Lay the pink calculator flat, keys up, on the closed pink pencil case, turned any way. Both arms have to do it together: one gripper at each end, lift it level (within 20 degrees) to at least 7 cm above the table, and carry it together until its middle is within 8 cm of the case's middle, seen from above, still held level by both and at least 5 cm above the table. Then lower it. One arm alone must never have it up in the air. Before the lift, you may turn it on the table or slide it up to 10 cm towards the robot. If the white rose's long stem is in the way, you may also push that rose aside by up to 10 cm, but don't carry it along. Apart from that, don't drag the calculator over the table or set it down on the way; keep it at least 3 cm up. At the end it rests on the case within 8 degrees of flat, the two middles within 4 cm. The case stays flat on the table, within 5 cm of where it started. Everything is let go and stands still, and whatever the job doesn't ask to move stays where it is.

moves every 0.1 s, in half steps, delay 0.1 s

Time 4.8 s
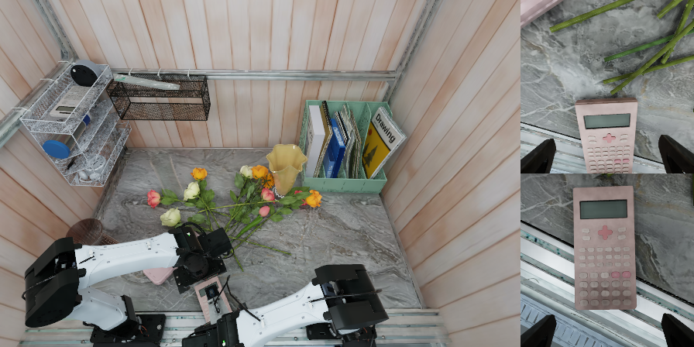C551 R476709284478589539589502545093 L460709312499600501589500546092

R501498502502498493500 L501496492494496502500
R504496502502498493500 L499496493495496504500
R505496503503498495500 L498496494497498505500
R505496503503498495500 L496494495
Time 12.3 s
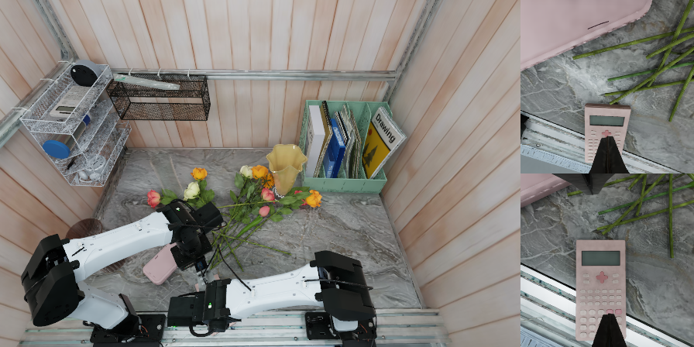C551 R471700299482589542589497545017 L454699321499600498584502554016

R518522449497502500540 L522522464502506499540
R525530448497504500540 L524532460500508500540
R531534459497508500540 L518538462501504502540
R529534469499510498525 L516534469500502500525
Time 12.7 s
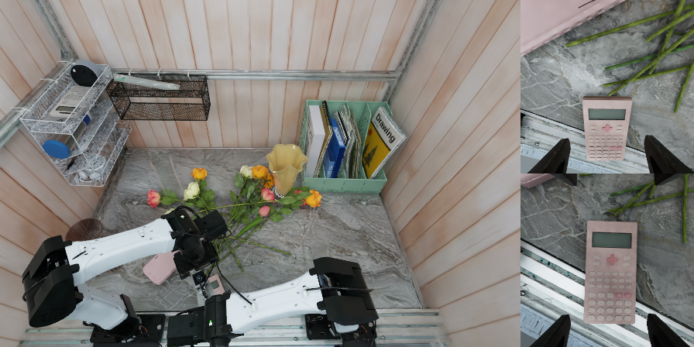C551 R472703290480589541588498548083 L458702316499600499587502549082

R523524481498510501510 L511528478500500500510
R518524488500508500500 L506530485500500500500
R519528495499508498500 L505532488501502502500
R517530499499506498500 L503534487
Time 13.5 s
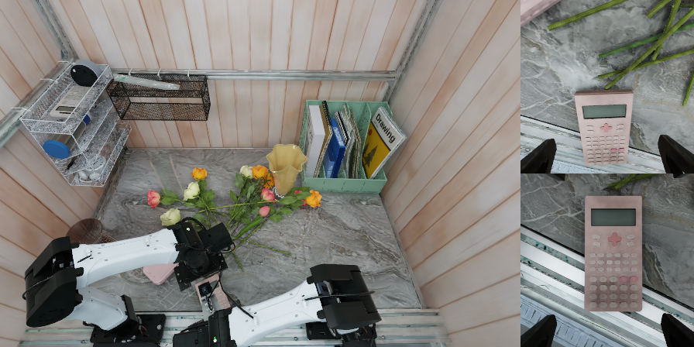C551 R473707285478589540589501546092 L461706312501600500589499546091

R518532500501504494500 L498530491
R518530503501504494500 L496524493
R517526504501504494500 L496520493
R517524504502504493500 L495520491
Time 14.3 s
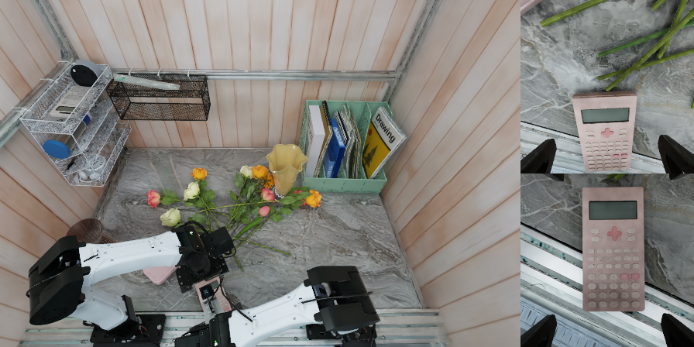C551 R475710285481590540590500544092 L461710311499600499590501544091

R504504502
hold
hold
hold
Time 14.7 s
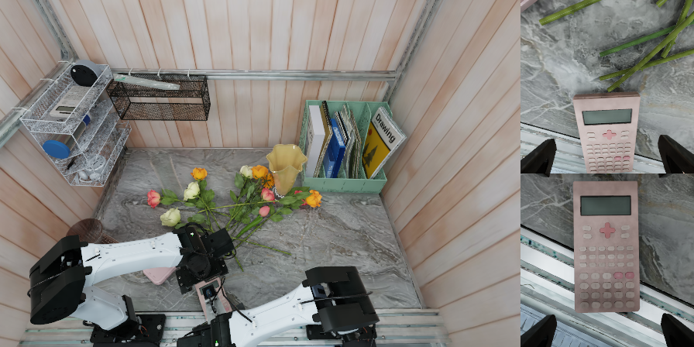C551 R476711285481590540590499544092 L461710311499600499590501544091

hold
R497508503 L500510500
R495518504 L502520499
R495528504 L502530499
R498536504 L504536502
R498534504 L505534503
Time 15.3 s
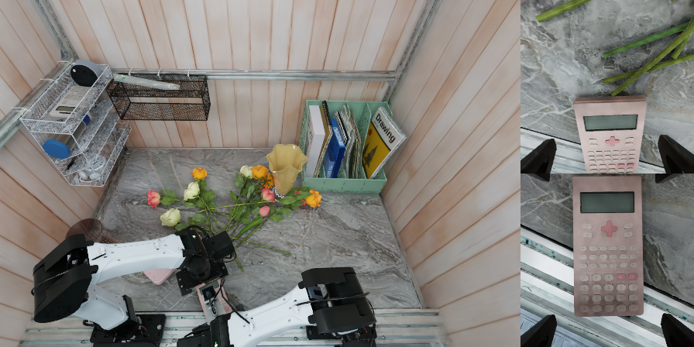C551 R475715285482590540590499544092 L460715310498600498590503544091

R497530503 L509530505
R495522504 L509524505
R494520502 L509520505
R497518503 L507518505
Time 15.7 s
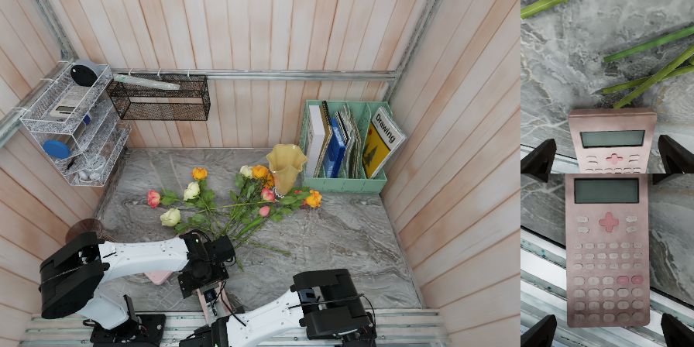C551 R475719285481590540590499544092 L460719310498600498590503544091

R500516503 L507514505
R501514504 L507512505
R500514503 L505512503
R500512503 L503510503
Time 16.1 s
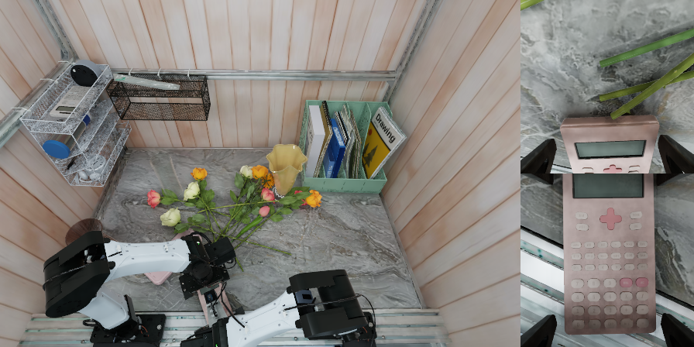C551 R475721285481590540590499544092 L461722311499600498590502544091

R501510504 L503508503
R501506504 L503504503
R501502504 L503500503
R503502503
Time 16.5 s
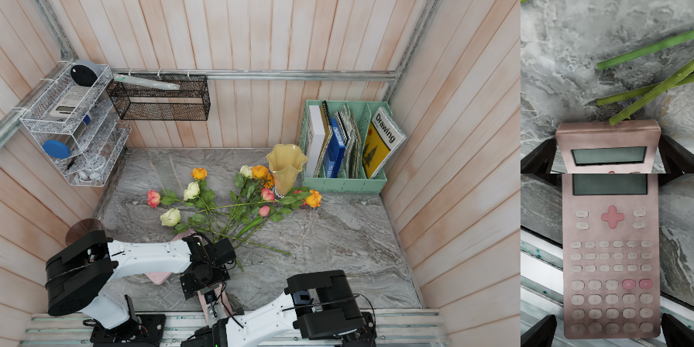C551 R475722285481590540590500544092 L461723311499600499590502544091

R504502505
R504502505500500497493 L501500502500498500493
R503502503500500497493 L501500502500498500493
R501500502500498500486 L501500502500498500486
R500500500500498500486 L501500502502500499486
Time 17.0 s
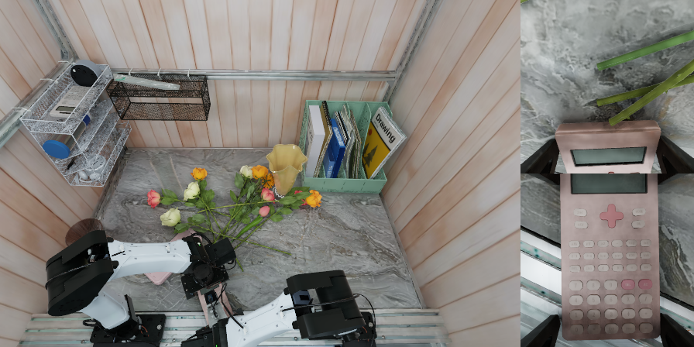C551 R475722285481590540590499544081 L461723311499600498589502545080

R500498500500498500486 L501498502502500499486
R500498500500498500486 L501500502500500500486
R500498500500500500493 L501500502502500499493
R500498500500500500493 L501498502502500499493
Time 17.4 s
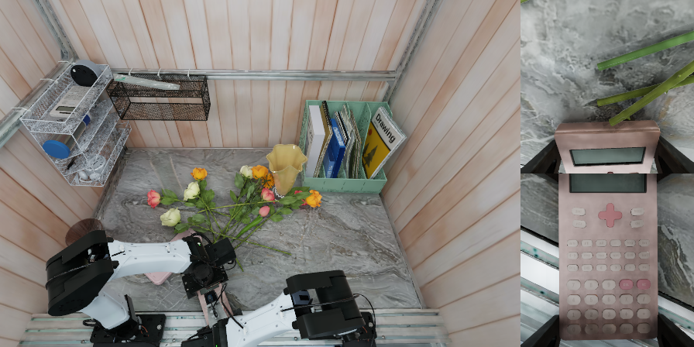C551 R475723285481590540590499544080 L461723311499600499589502545079

R500498500500498500493 L501498502502500499493
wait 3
R500482500 L500482503
R498464501 L498464501
R497430505 L498430507
R494398508 L495398509
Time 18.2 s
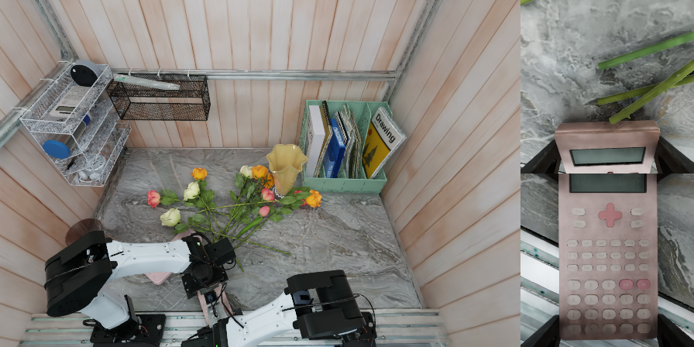C551 R475720285481590540589499545080 L461721311499600499589501546079

R483372524 L485374525
R473364540 L475366539
R466390556497492500490 L461392550498494501490
R465418565497482500490 L451420553497486503490
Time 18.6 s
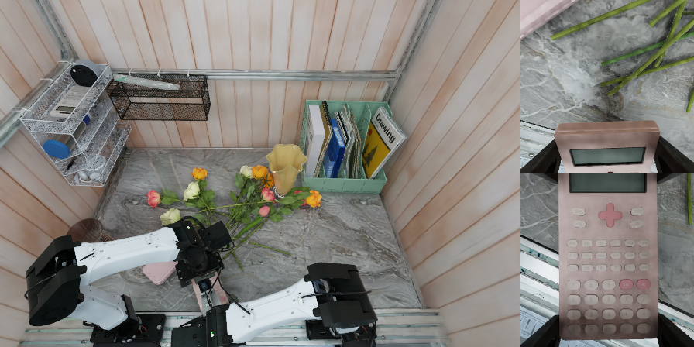C551 R472702291482589541590498544080 L458702317499600500589500545079

R467442563496476501490 L447446552497480503490
R459460564496474501490 L444464551496476501490
R454472564494472502490 L437476552494476502490
R447480564495472504490 L434484552495476504490
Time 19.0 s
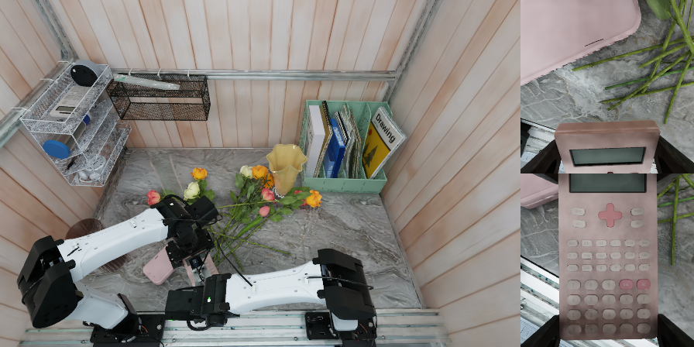C551 R468697303479590539584496554080 L450697327501600501583499555079

R438490563495474504490 L428492551495478504490
R433498560494474505490 L424500549495478504490
R430502557494474505490 L421504546495478504490
R430508550495474504490 L420510537495476504490
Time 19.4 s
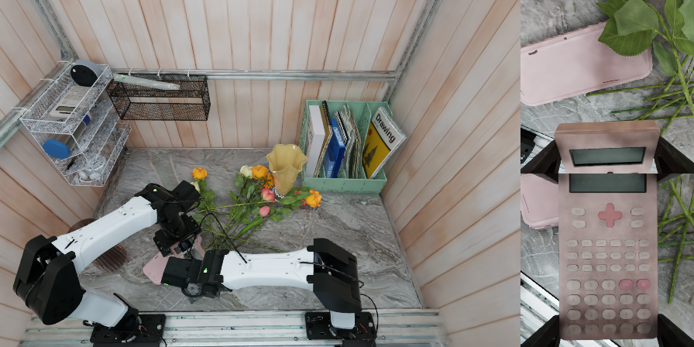C551 R459697315473590535575497566080 L439697336501600500575500566079

R426512542495472504490 L417514532497476503490
R424516536495472504490 L417520524497476503490
R424524531495468504490 L416528514497472503490
R428530528495466504490 L415532510497470503490
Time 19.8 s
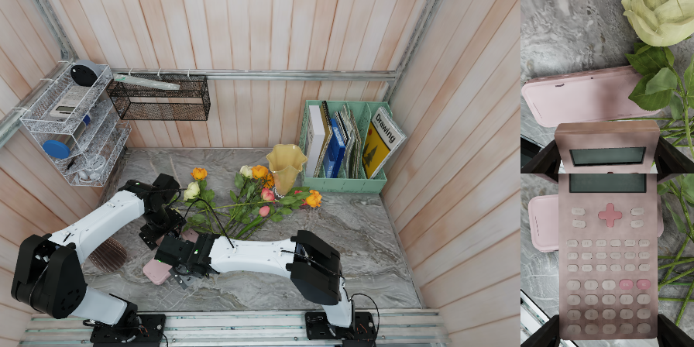C551 R449700323468590530566498575079 L426700341500600499565500576079

R435530525496468501490 L425532507498470501490
R445534522497468503490 L439536504498472501490
R457536517497470503490 L452538501498474501490
R471528508496478501490 L469530500498480501490
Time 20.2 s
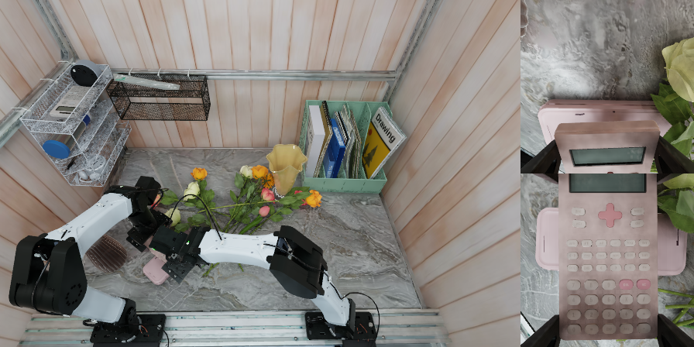C551 R441705327464590525553498585079 L415706342501600499552501585079

R478530502496486501490 L483530501498488501490
R485530497497492503490 L491530502
R488534495496496501490 L493532501
R486532493 L493530501
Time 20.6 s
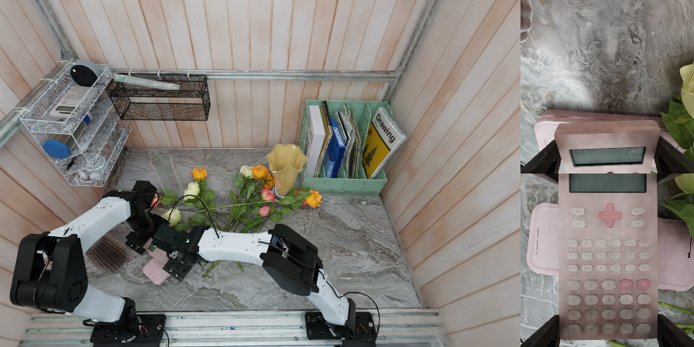C551 R440710328464590523549498587079 L414710341501600499548501588079

R488528495 L493526504
R488526495 L493522504
R488526495 L494522502
R488524495 L493520501
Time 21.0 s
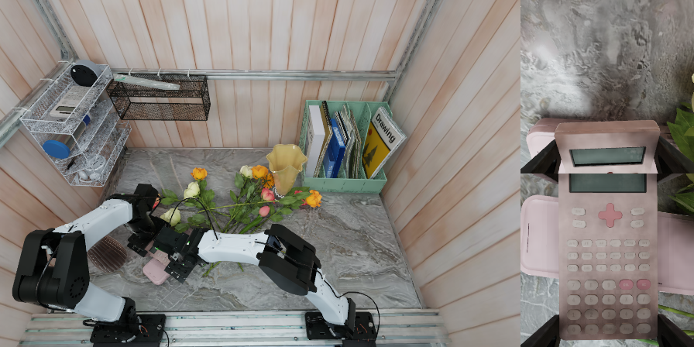C551 R440713328464591522549498587079 L414714341501600499548500588079

R488522495 L493518501
R488520495 L493516501
R488516495 L493512501
R488512495 L493508501
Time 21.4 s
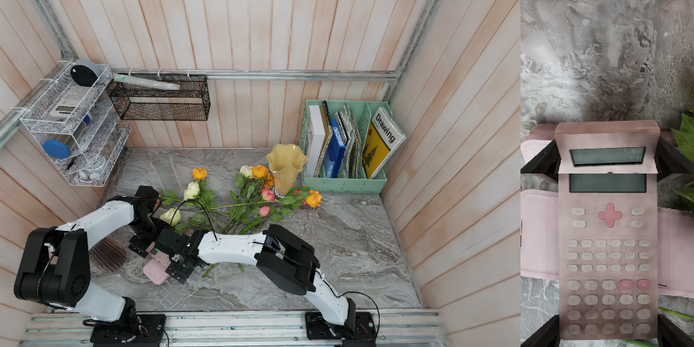C551 R440715328464591522549498587079 L414716341501600499548500588079

R488510495 L493506501
R488510495 L492504499
R488508495 L493504498
R491506495 L493504498
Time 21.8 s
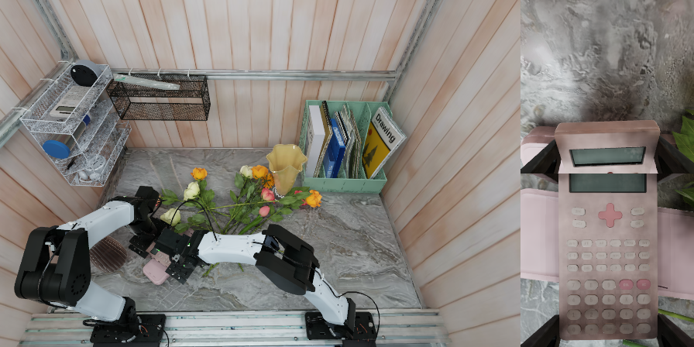C551 R440715329464591522549498587079 L413716342501600499548501588079

R493504495 L496502498
R496502495
R497502497
hold
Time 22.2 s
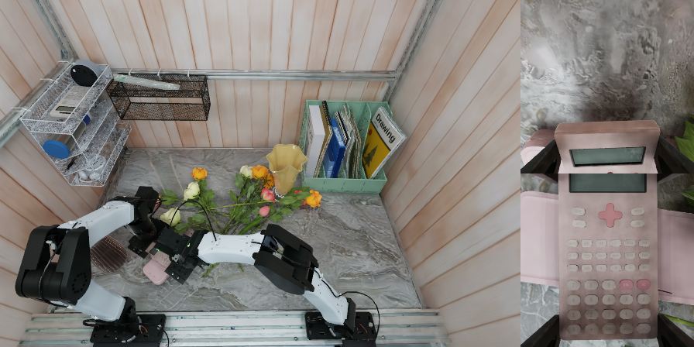C551 R439716329463590522548499588079 L412717342500600498548502588079

hold
R500500497500500500514 L503498500500502500514
R500500497500500500514 L503498500500502500514
R500498497500500500511 L503498500500500500510
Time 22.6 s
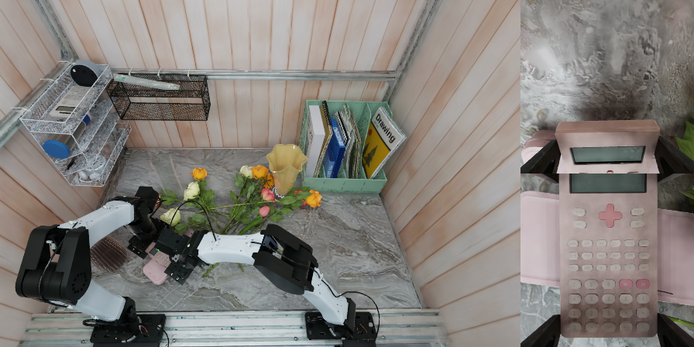C551 R439717328463591521548500588092 L412717342499600498548502588091

R500494500
R500492500
R500492500
R500486500 L500492500
R501482502 L500486500
R501466502 L500472503
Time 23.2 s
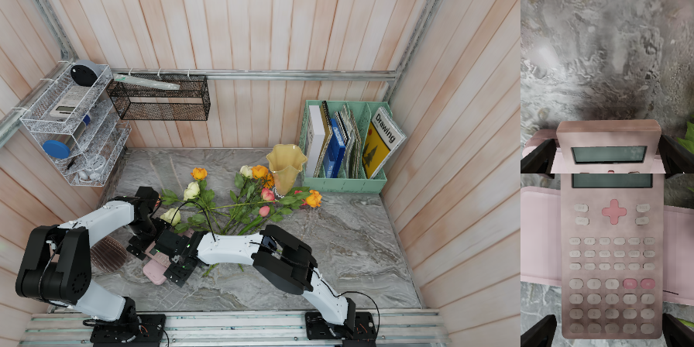C551 R439717328464591520548500588092 L412717341499600497547503588091

R500448503 L501456507
R504410499 L498422517
R509376495502500506500 L496394524
R511386494504500507500 L497414515
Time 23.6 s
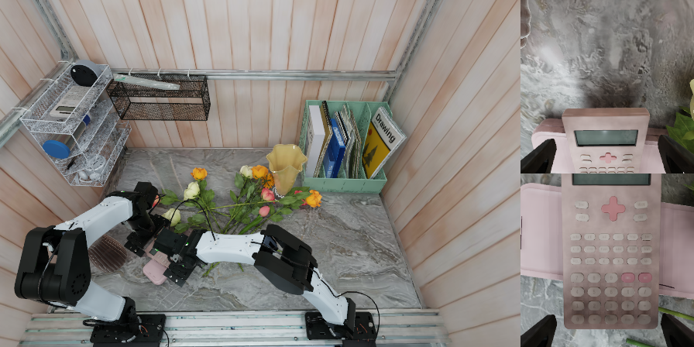C551 R440713327466592519548499588092 L412708344499600498547502588091

R506410498504502507500 L497450500
R504444499502502506500 L496488480494502499500
R506470501 L496496483
R504474502 L495496491
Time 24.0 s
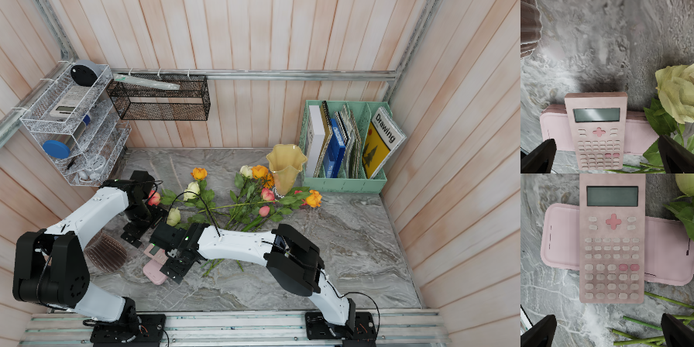C551 R441705326465591520547499588092 L413702345499600498547502588091

R501472504 L496496495
R498472504502502506500 L497496497
R498472504502502506500
R497476505502502506500
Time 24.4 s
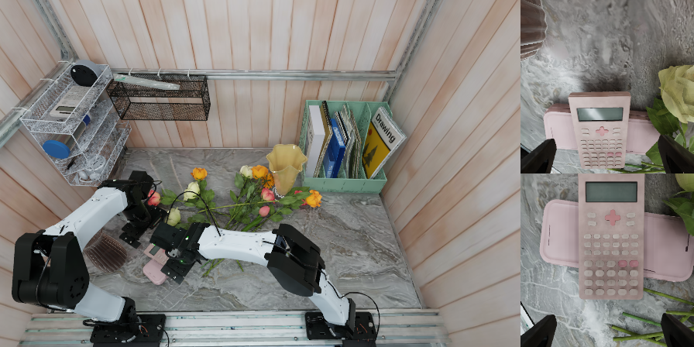C551 R441703326464591520548500588092 L412701344499600499547501588091

R497486505
R498496504 L500504497
L502502499
R500502503
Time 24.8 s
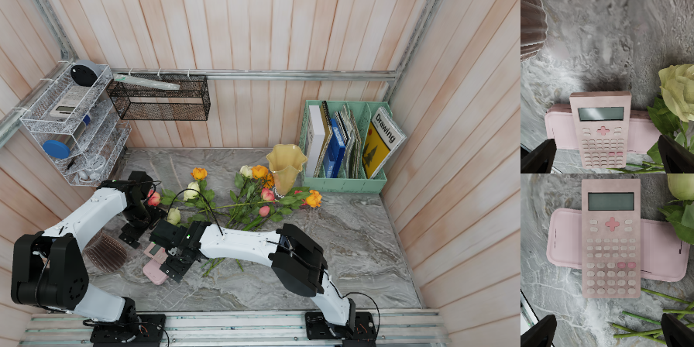C551 R441701326463591520548500588092 L412702344499600498548502588091

hold
R500502503
hold
hold
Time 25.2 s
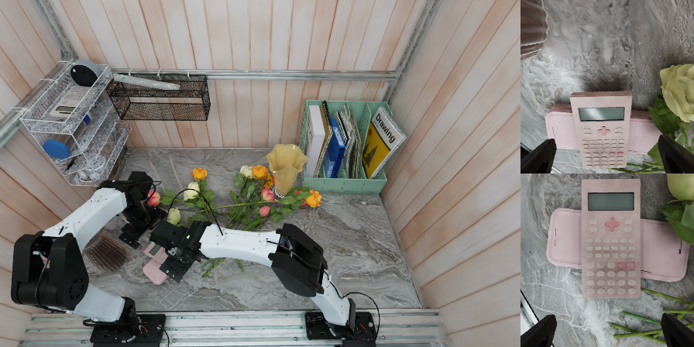C551 R441701327463591521548500588092 L412702344499600498548502588091

hold
hold
hold
hold
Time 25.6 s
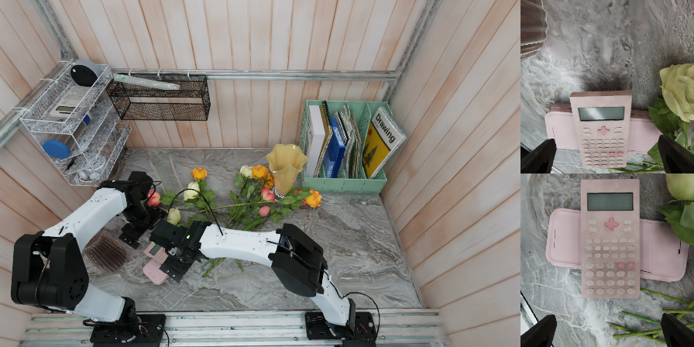C551 R441701327463590521548500587092 L412702344500600498548502588091

hold
hold
hold
hold
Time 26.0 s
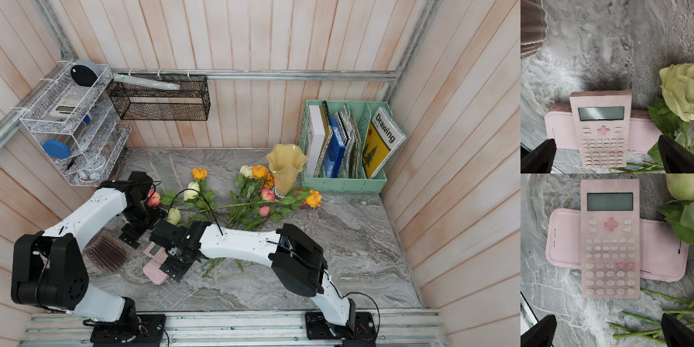C551 R441701327463590521548500587092 L412702344500600498548502588091

done
